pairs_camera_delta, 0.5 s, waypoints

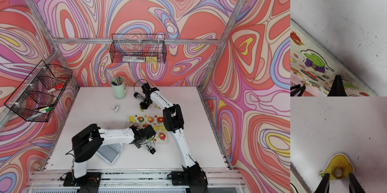R -15 81 1069, -30 45 84, 55 -64 54, 31. L -18 289 898, 9 31 95, -73 67 -14, 0. Camera 895, 0 -65 -76

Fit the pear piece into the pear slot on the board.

R: position x=-1 y=+27 z=+25 rotation rx=-2.6 ry=+0.7 rz=-0.7 grip=-14 | L: position x=-1 y=+2 z=+1 rotation rx=-0.5 ry=-0.2 rz=+0.5
